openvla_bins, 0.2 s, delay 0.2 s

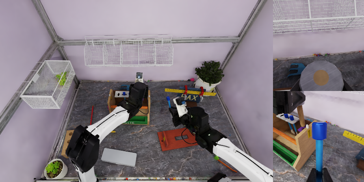R 191 99 756, -45 -39 80, 87 -39 30, 9. L 22 -39 825, 12 -55 83, 99 9 -9, 45. Camera 872, -2 -64 -77

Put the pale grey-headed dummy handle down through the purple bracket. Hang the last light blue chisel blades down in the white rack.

128 128 128 129 128 128 0 128 128 129 128 128 128 71
